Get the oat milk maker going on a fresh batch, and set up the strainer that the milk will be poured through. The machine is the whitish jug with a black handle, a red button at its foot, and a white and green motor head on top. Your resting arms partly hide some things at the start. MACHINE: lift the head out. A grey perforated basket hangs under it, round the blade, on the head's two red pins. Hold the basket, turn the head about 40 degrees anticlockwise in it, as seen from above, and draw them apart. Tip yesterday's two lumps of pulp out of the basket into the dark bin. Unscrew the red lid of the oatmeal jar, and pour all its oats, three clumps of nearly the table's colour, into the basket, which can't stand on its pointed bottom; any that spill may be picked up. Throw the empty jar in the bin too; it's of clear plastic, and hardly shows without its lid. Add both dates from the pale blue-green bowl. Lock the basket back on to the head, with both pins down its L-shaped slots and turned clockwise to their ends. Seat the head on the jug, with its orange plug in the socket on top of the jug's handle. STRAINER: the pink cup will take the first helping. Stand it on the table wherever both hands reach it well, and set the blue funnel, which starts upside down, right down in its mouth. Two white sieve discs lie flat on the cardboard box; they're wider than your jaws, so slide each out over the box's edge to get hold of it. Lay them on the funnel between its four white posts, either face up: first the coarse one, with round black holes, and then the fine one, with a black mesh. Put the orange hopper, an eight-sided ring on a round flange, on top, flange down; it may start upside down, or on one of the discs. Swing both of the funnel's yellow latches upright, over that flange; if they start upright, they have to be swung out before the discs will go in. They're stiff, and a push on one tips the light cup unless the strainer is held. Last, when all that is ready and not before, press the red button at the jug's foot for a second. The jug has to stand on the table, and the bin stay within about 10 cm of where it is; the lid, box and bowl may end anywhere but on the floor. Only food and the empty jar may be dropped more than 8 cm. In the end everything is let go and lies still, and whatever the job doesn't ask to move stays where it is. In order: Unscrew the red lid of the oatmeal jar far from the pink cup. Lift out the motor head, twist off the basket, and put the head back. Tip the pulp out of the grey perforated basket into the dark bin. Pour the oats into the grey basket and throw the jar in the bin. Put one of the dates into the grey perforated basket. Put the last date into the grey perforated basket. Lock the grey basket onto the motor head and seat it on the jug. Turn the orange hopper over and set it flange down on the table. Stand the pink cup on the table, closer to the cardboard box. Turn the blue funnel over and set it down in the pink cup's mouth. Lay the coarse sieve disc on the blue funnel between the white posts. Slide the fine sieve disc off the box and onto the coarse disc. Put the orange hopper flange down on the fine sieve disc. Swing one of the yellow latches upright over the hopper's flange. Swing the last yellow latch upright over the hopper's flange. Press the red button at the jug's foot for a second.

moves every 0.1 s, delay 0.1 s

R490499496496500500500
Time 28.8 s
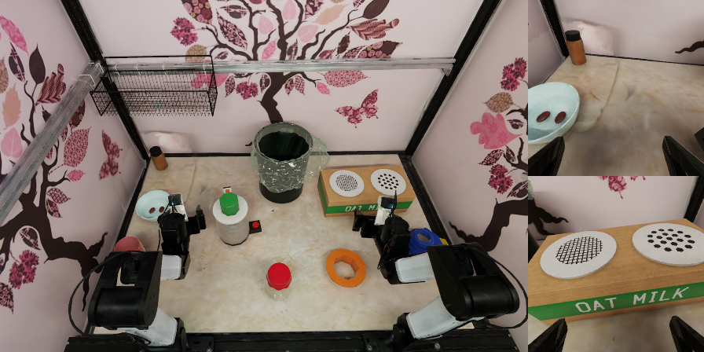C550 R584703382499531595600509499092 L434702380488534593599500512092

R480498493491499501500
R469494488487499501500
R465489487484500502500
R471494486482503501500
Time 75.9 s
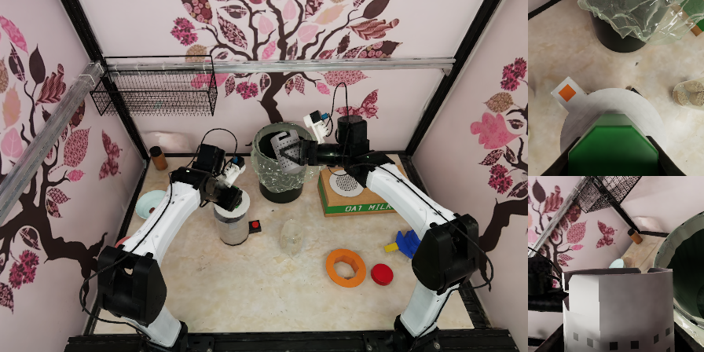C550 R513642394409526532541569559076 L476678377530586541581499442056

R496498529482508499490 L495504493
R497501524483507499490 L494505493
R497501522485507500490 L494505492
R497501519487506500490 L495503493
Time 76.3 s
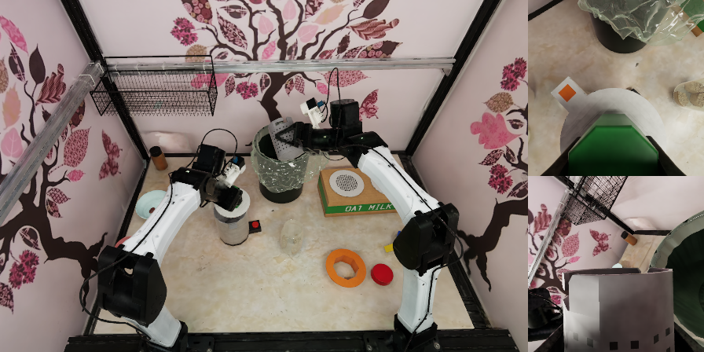C550 R511639404411531534544577545076 L475679377530586541581500442056

R498502515489505500490 L496500495
R499501511493504500490 L498497496
R499502509494503499490 L499498496
R499501509495503499490 L499501497
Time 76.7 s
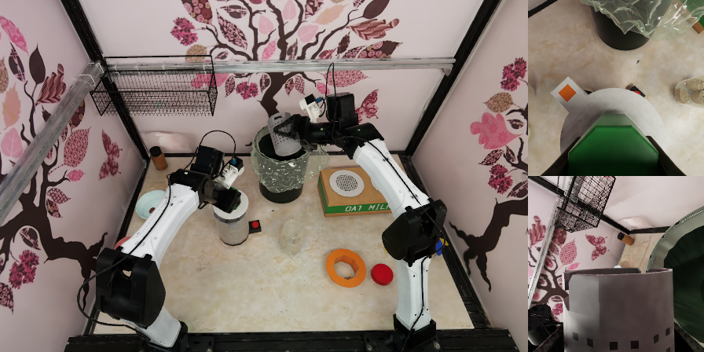C550 R510639409413534535546581535076 L474679376529586541581500442056

R497499512495503500490 L500503498
R498501512495504500490 L500503498
R498502512494504500490 L501503499
R499503508496503500490 L501502500
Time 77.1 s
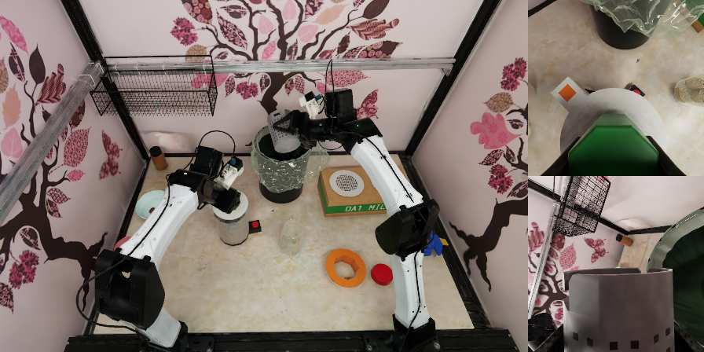C550 R510638412414536536547583531076 L474679375529587541581500442056

R499503506497502500490
R500504503
R500502503
R499501504
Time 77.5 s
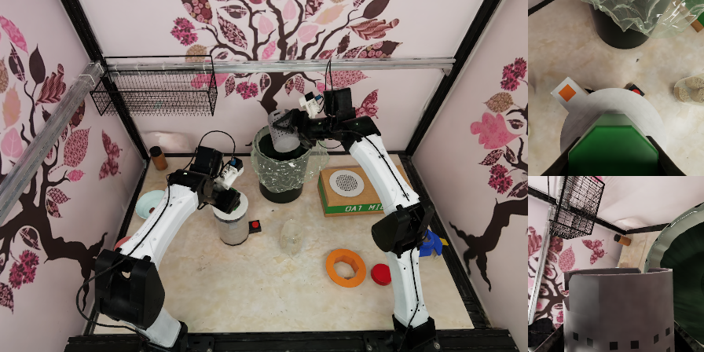C550 R510639413414537536548584527076 L474679375529587540581499442056

R499500504
R499500504
R499500503
hold
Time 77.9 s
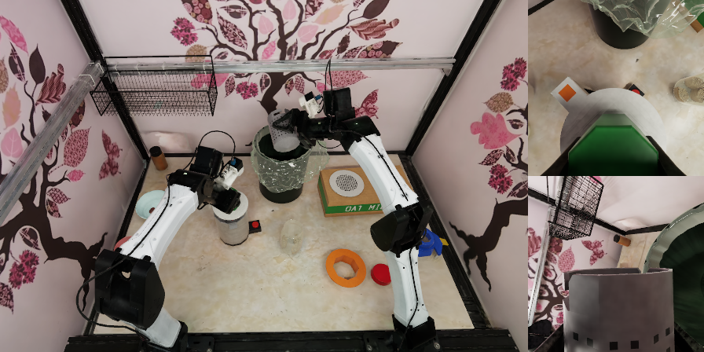C550 R510639413415537537548584526076 L474679375530587540581499442056

hold
hold
hold
hold
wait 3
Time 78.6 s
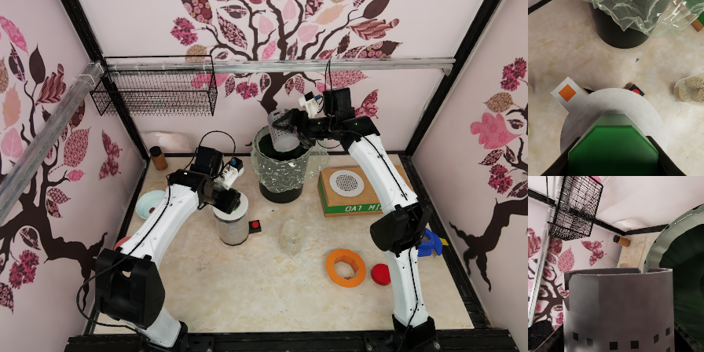C550 R510639414415537537548584526076 L474679375529587540581499442056

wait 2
R500499500489505505490 L500502500
R500499500478510510490 L500504500
R500500500464516516490 L500509500
R501501500458518519490 L500512500
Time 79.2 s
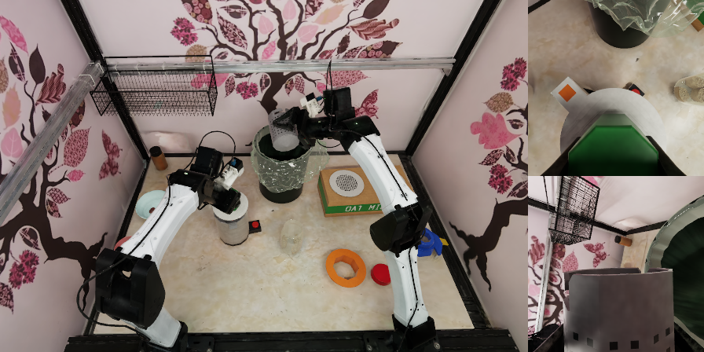C550 R510639414415536537544589515076 L474680375529587540581499442056

R501502500464515516490 L500510501
R500503500466514515490 L501508502
R499503499466514515490 L501508502
R499503499464515516490 L501511501
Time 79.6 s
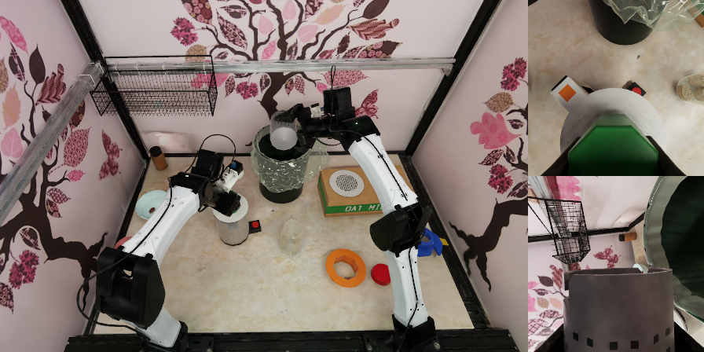C550 R511639416415536539529593477076 L474682375529587540581499442056

R499503499462516517490 L502512499
R500503500460517517490 L502513497
R500503500470512513490 L502512495
R500503500481508508490 L501511493497501499490
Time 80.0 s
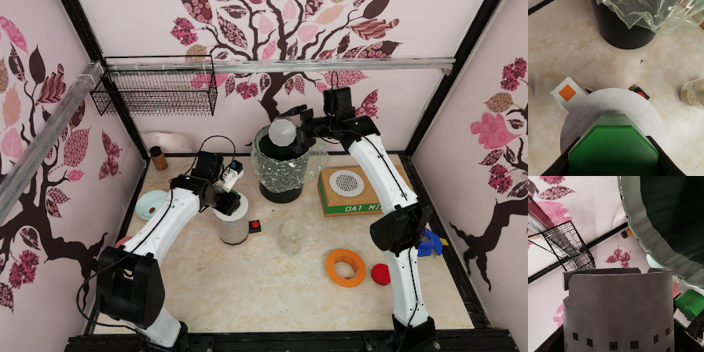C550 R512641418416536540509582444076 L474683377529586543582501442056

R500503498490504504490 L501511492496501500490
R499503498494501502490 L501511492496501500490
R500503498497500501490 L501511492496501500490
R501502498 L501511492496501500490
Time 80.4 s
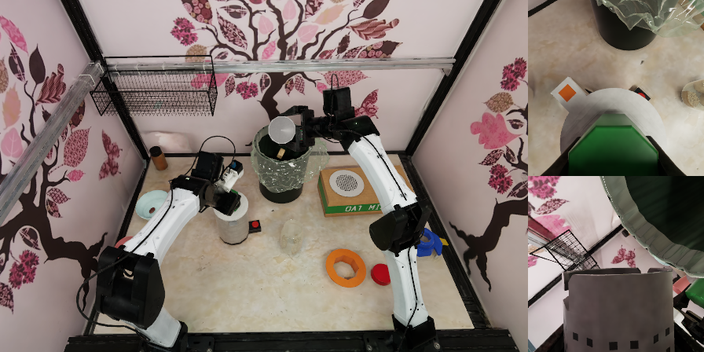C550 R513642418416536540501576435076 L474683377529585543582501442056

R500502498 L501511492496501500490
R500500497 L501510493496501500490
R499497497 L501510493496501500490
R500496497 L501510493496501500490
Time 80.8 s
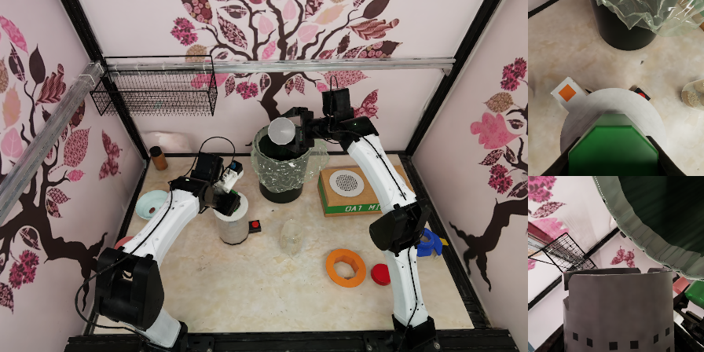C550 R513644418416537540501574433076 L474684377529585544582501442056

R500495497 L501510493495501500490
R500493497 L501510494495501500490
R500493497 L502510494495501500490
R500494497 L502510494495501500490
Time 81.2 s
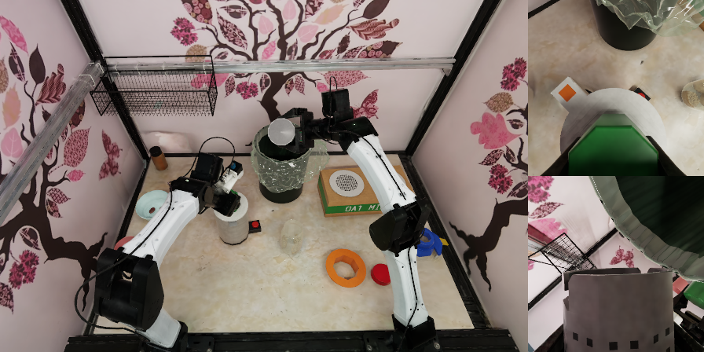C550 R512644418416537539502574433076 L474684376529585544582501442056

R501494498 L502510494495501500490
R501494498 L501510494495501500490
R501494498 L501510494495501500490
R500495499 L502510494495501500490
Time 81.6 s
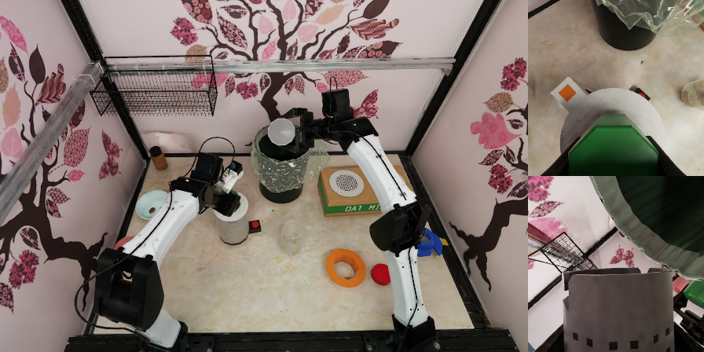C550 R512644418416537539502574433076 L474684376529585544582501442056

R500496499 L501510494495501500490
L501510494495501500490
L502510494495501500490
L502510494495501500490
L501508494495501500490
L501506494495501500490
L501501493495501499490
L500497493495501499490
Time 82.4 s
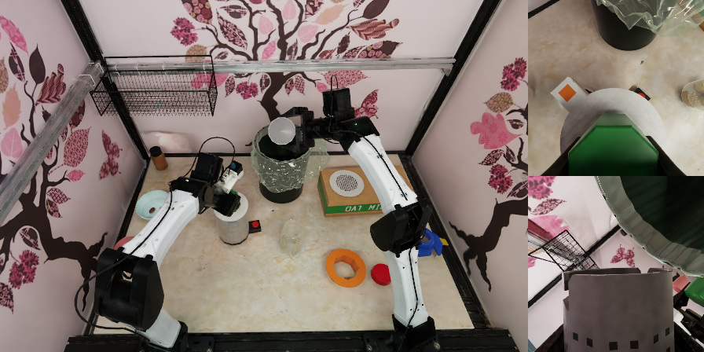C550 R513642418416536539501575434076 L474684376529585544582501442056

L500495493495501499490
R500502501 L500494494496501499490
R500503501 L500495496497501499490
R500504501 L501495498
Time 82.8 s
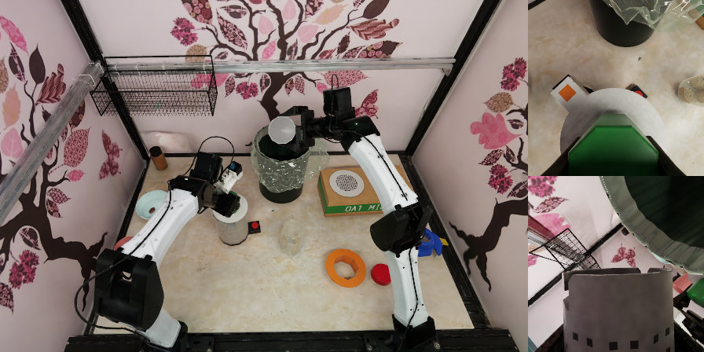C550 R513641418415536540501576435076 L473683375530586541581499442056

R500506501 L501493500
R500506501 L501493500
R500506501 L501493500
R500506501 L501493500
R500505501 L501493500
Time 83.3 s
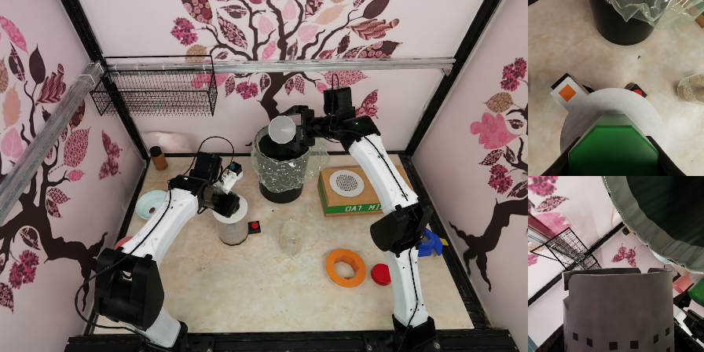C550 R513641417415535540501576435076 L473683375530587540581498442056

R500505501 L501494500
R500505501 L501495500
R500505501 L500496500
R500504501 L500497501
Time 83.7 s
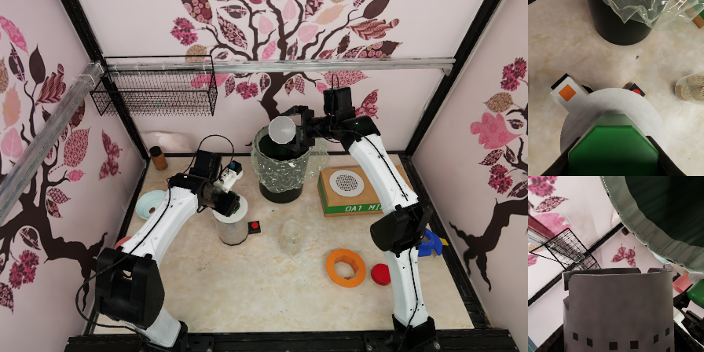C550 R513641417415536540501576435076 L474683375531587539581497441056

R499504501 L500497501
R500504501 L500498501
R500504501
R500504501
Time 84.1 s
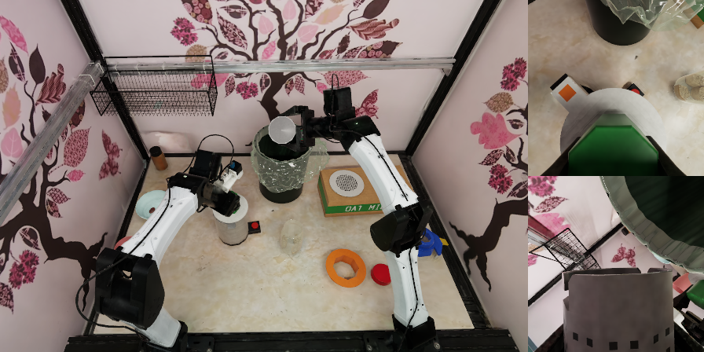C550 R513641417415536540501575434076 L474682374531587539581497441056

R500502501
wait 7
L499499501
L498499501501501500490
L497501501
L496502502501502500490
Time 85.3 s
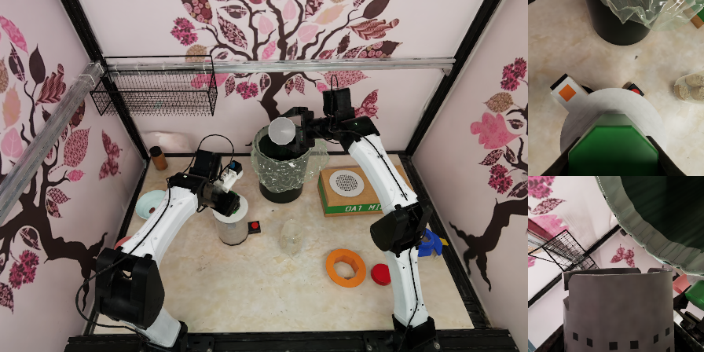C550 R513642417416537539502575434076 L474682374531587539581497441056

L496505501
L497507501
L498510500
L499511501
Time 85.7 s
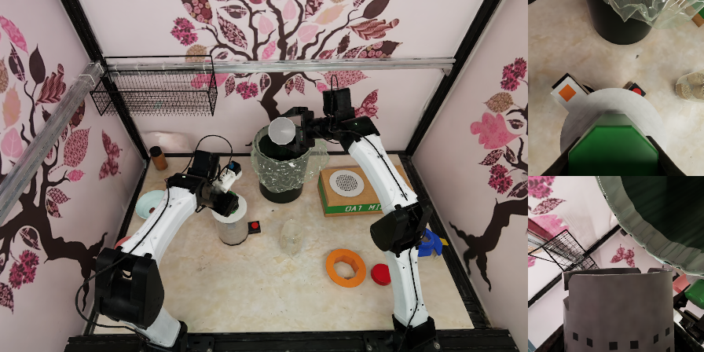C550 R513642417416536539502575434076 L473683375532587539580497440056

L499510500
L499508500
L499506500
L499504500
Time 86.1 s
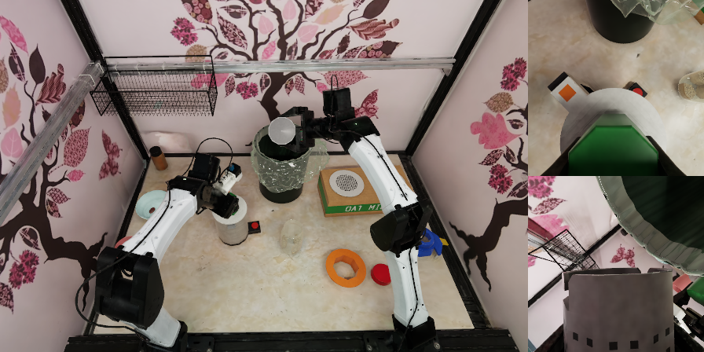C550 R513642418416536539502575434076 L473685375532586539580498440056

L499504499
L499504499
L499504499
L499504499
L499505499
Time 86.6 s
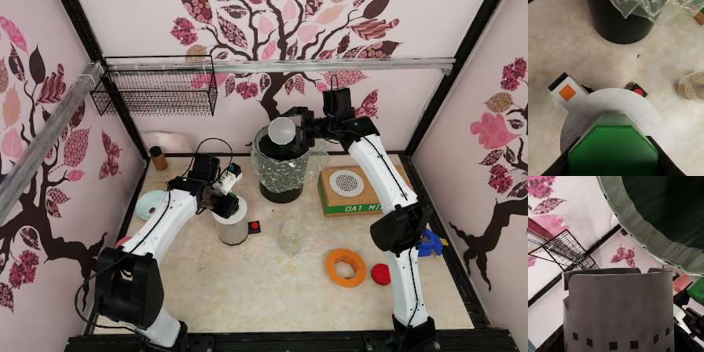C550 R513642418416536539502575434076 L473685375532586539580498440056

L499505499
L499505499
L499505500
L499505500
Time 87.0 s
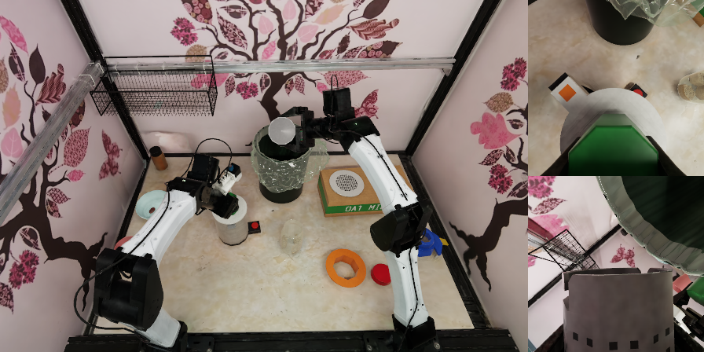C550 R513642418416536539502575434076 L473685375533586540580498440056

L499505499
L499505500
L499504500
L499504500499500501537
L499504500499500501537
L499504499498500501531
L499503498
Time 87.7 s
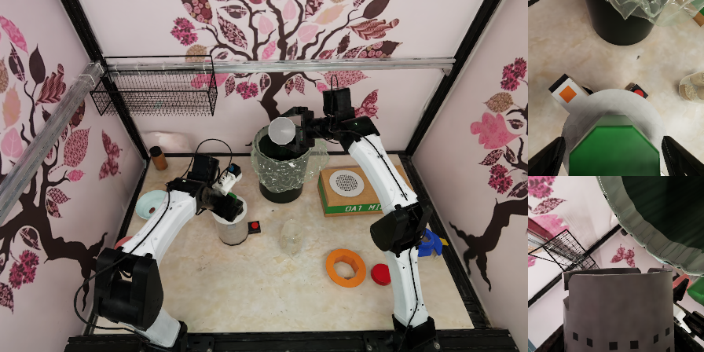C550 R513642418416536539502575434076 L473685375533586540579498439091

L499501498
L499500498
L500499498
R500499500513495494490 L500498499
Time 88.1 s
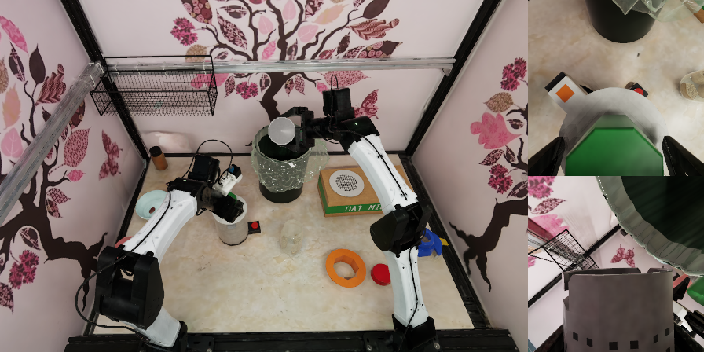C550 R513642418416536539502575434076 L473687375532586539579498439091

R500499500526489488490 L500497500
R500499500542482481490 L498490498
R500499500552477476490 L497483496
R500500499558475473490 L496473491502499500500
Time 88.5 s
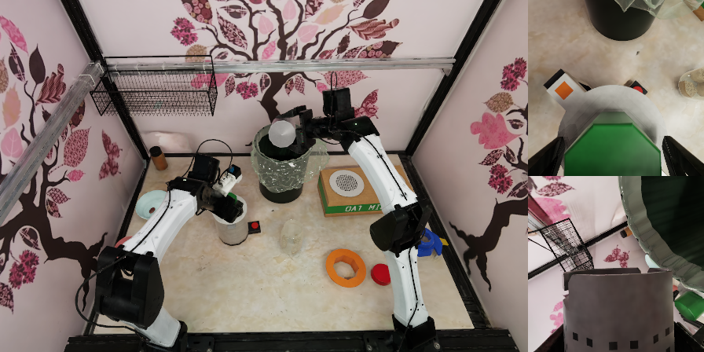C550 R512641417415536539517588455076 L472686374532587538579497439091

R500500498561473472490 L497464486504498500500
R500502497562473471490 L504458480508497499500
R501502498563472470490 L512455477512495498500
R501502497561473471490 L524463475515493497500
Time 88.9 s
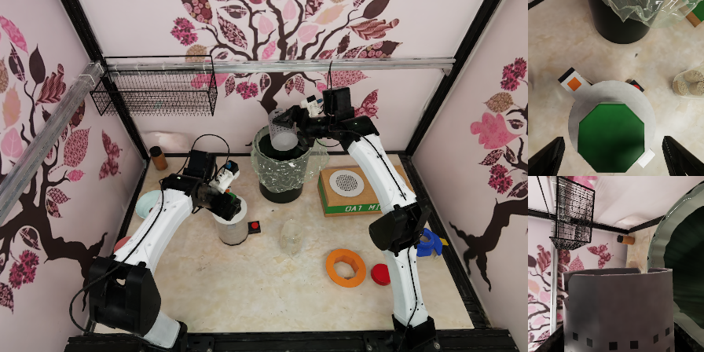C550 R509639415414536537544588517076 L472677371532585541581499441091

R501501497559474472490 L533475475517492496500
R501501497546480478490 L526489482513491497500
R501501497540482481490 L525495489515489496500
R501501497536484482490 L526496493518487495500
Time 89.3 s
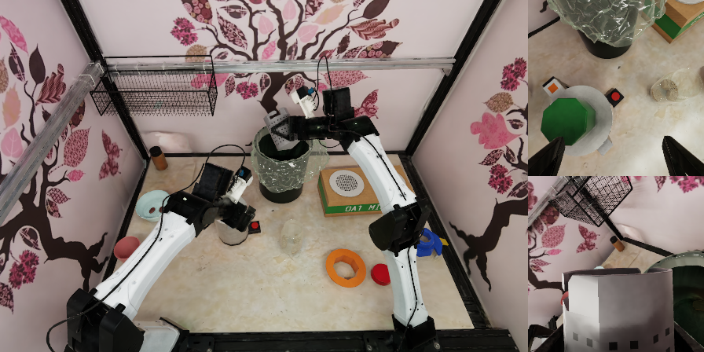C550 R508640411414537535551553568076 L483671361533579552581504442091

R501501497532486484490 L526497492519486494500
R504501495524490490490 L529496491521487492500
R507501492517493495490 L528496494522485490500
R510498489512495499490 L526499494522485490500
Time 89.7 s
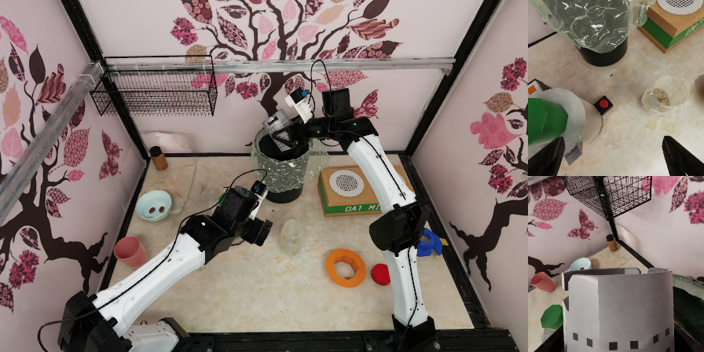C550 R508644410415539534545524586076 L494675355531571563584510447091

R515480483516494503490 L527501493522485489500
R518463478521493507490 L525503494523484488500
R519458474523492509490 L525506494522484488500
R518459473525492510490 L524512495522483488500
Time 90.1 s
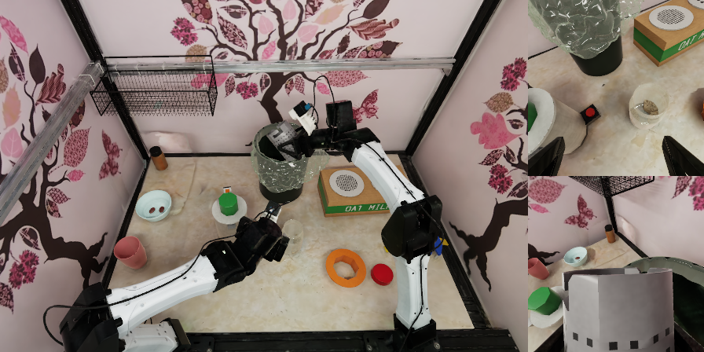C550 R513651408414538533542518589076 L504681348529558576588514455091

R517466473525491510490 L522513495522483487500
R516473473523491509490 L519512494521483486500
R516477473522491508490 L517513495521483485500
R517479472523492508490 L515514497521483485500
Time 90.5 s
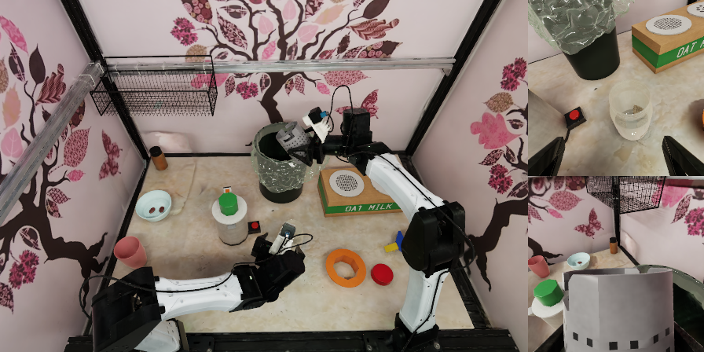C550 R520649401410526534536505593076 L514692344524544587593517466091

R516480471522492508490 L512516497520483485500
R515483470523492508490 L508519499519483485500
R514484472523492508490 L506519500519483485500
R513487474521493507490 L504518501517484485500
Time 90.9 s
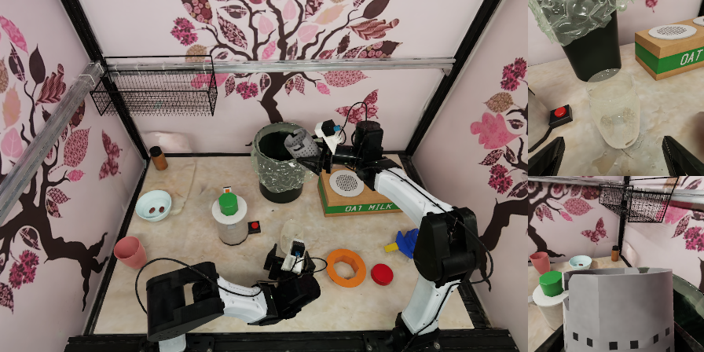C550 R526651395406515532531491595076 L521704343516528595597516479091

R509484478517495506490 L502507500514487486500
R508487480517495506490 L503498500513489486500
R508490480517495505490 L502494500511490487500
R508494480515495505490 L501500499509492491500
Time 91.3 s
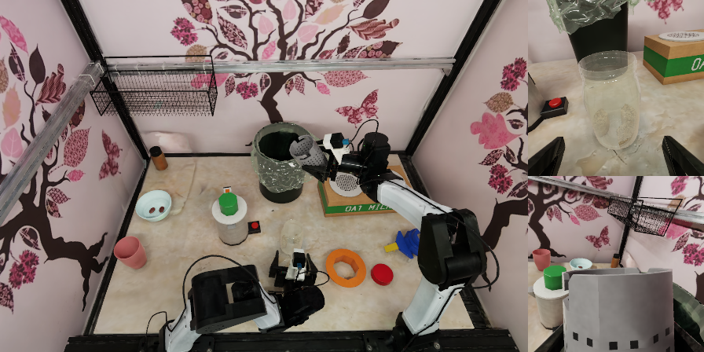C550 R529654391404506528527478594076 L523711344508516598599509491091

R508495483513496505490 L498503498507493494500
R506494485510497504490 L498502497506494496500
R504496488507498504490 L497499497505495497500
R504501491505498503490 L497497497503497498500
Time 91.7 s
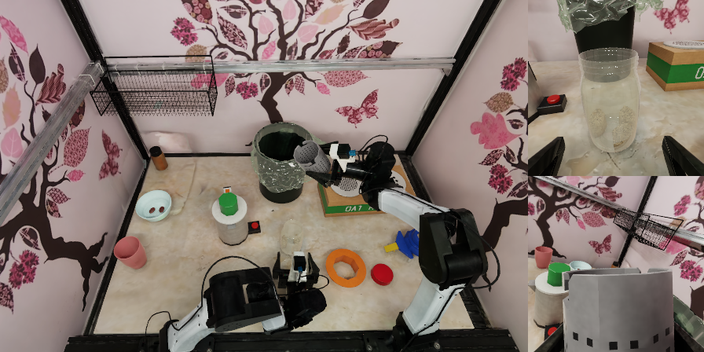C550 R531655387403499525524465591076 L524714344503510599600505496091

R504505493503499503490 L496496496502498498500
R504510495501499502490 L496497496
R504513496499500502490 L496497496
R503510498497500502490 L496497496
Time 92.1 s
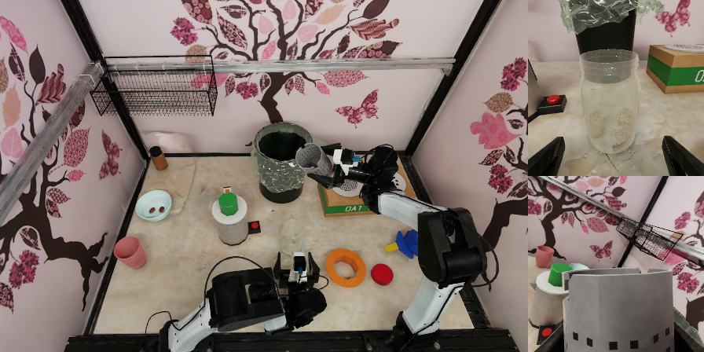C550 R532655385402495521522457588076 L524713344503509600600503497091

R502507498496501501490 L496498496
R501505499495501501490 L496499497
R501506500494501501490 L497500499
R501506500493501501490 L498500500
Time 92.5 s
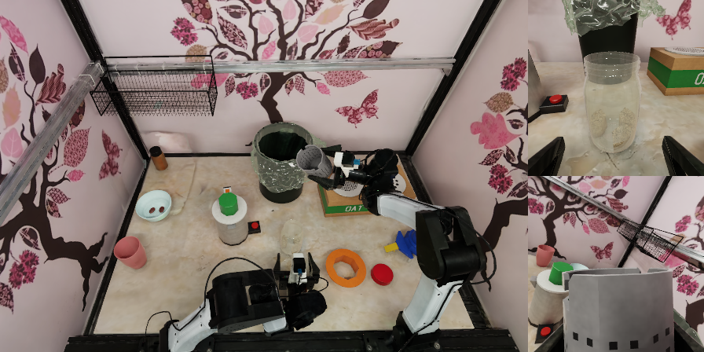C550 R533656384402493520521455587076 L524713343502508600600502498091

R501506500494501501490
R501504501495501501490
R501502501497501500490
R501500502
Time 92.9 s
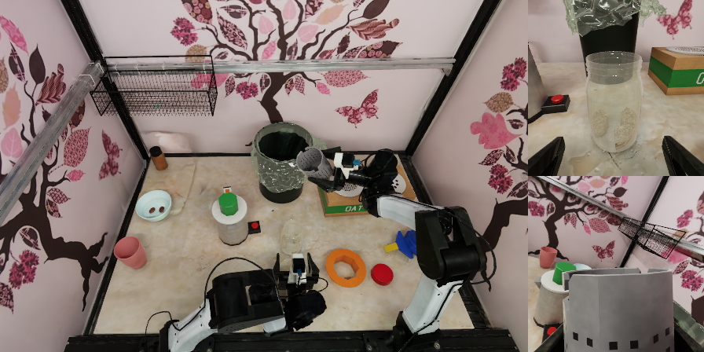C550 R533657384402494520521460589076 L523713343501508600600503498091

R501500502
R501499502
R501499502
hold
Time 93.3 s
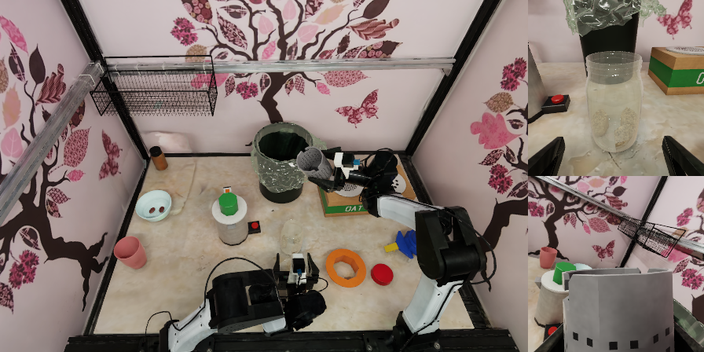C550 R533658384402494521522461589076 L523713343501508600600503498091

hold
R500498500
R500497500
R500497500
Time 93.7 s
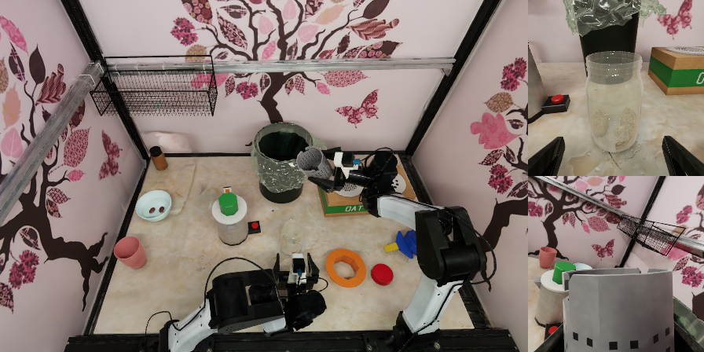C550 R533658384403494522522462590076 L523713343501508600600503498091

R500497499
R500497499
R500497499
R500497499
R500497499
R500497499
R500497499
R500497499
R500497499 L500501506
R500497500 L500502513
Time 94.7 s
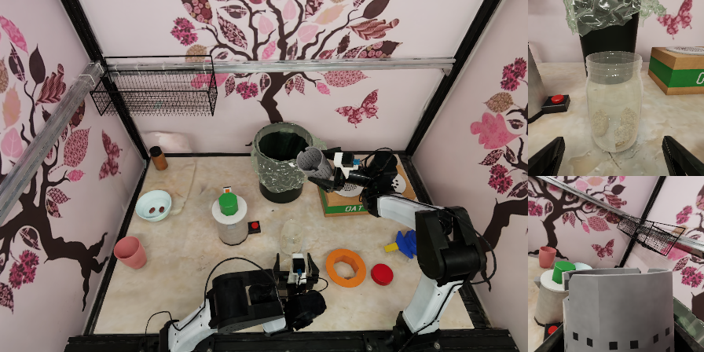C550 R533658384403495522522461590076 L523713343501508600600503498091

R500497500 L501504522
R500497499 L500506528
R500498500 L502508526
R500497500 L504509521
